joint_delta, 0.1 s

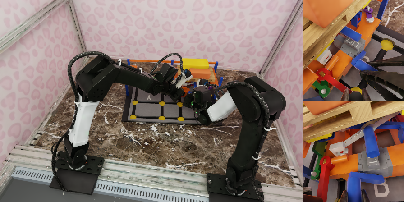R joints 27 103 33 46 12 27, 399 -130 66, 87 25 -43, 9 -93 -35, 16. L joints -43 115 77 2 5 5, 391 -86 94, 49 -59 -64, -77 -64 0, 16. Camera -278 -32 746, 67 10 -74, 15 -99 0

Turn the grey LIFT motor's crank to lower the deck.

R477472489487481488496 L500500500500500500496
